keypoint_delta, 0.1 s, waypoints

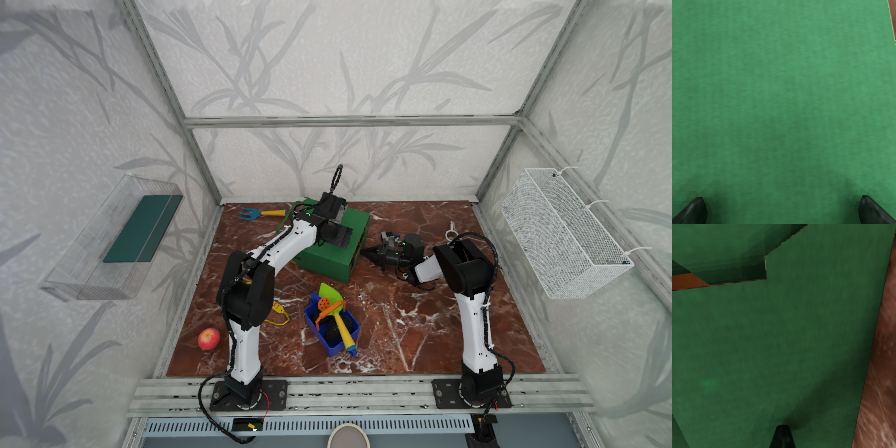R 95 833 573, -93 15 33, 12 99 -10, 0. L -4 742 585, 25 82 52, 91 0 -43, 84. Camera 882, 0 76 65, 100 1 0

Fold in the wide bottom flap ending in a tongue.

R489488504501492505500492507 L501502503504501496496502500
